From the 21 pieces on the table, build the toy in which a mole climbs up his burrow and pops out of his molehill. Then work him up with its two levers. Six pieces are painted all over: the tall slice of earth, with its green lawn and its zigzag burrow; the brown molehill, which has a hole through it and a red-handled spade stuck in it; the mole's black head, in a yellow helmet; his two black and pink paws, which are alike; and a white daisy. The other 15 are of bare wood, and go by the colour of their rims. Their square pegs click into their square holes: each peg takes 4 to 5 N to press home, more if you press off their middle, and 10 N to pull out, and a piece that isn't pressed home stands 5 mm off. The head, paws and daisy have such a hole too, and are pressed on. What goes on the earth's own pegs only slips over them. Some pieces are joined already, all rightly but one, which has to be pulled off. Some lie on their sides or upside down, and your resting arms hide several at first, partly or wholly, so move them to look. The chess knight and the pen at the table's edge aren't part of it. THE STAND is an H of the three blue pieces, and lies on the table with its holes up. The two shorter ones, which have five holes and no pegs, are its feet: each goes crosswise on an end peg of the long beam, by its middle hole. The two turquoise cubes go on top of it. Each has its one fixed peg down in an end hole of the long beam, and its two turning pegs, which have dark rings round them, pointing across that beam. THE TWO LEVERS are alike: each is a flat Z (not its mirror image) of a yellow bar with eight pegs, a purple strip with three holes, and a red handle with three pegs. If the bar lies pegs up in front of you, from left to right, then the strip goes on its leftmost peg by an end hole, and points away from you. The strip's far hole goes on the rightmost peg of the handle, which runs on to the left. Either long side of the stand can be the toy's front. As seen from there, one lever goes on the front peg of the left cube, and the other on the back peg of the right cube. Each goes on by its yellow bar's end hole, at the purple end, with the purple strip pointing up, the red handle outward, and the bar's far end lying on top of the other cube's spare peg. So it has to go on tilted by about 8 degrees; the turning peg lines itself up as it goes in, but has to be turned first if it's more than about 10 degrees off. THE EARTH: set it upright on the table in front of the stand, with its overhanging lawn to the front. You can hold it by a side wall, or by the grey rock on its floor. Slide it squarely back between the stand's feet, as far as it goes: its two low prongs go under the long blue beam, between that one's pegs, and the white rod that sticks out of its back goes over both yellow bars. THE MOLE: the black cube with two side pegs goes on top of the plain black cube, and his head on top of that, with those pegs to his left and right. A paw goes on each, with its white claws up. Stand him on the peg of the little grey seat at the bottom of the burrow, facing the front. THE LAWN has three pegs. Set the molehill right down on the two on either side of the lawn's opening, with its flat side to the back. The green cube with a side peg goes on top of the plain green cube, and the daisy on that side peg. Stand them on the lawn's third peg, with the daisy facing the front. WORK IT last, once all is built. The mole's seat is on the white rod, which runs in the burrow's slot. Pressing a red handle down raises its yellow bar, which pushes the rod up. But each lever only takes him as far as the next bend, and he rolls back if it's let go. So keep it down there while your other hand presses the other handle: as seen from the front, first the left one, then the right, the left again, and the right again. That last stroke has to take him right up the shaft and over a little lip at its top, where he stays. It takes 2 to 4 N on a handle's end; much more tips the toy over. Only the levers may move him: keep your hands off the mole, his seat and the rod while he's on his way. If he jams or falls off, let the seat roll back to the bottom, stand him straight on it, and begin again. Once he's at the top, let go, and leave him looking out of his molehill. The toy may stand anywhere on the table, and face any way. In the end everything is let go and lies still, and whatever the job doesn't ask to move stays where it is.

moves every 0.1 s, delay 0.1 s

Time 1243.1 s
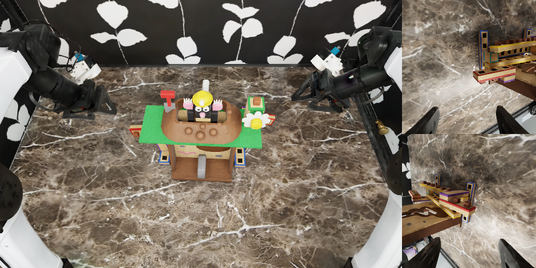C558 R562636353435575516576564507069 L437636344542590513591459488069

L499502500
L500502500
L500503500
L500502500
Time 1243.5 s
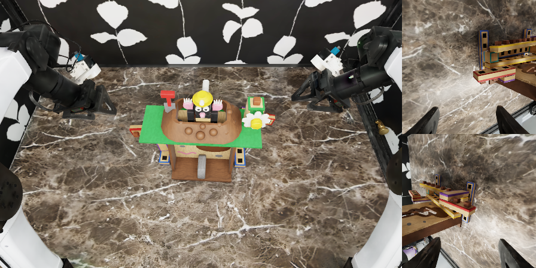C558 R562636353435575516576564507069 L437636344542590513591459488069

L500503500
L500503500
L500503500
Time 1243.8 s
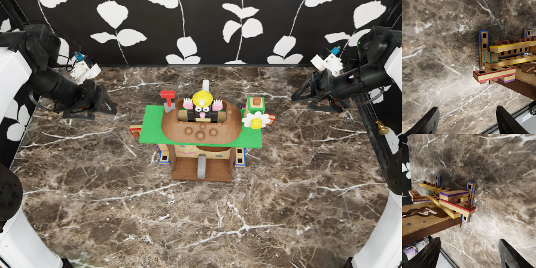C558 R562636353435575516576564507069 L437636344542590513591459488069

done
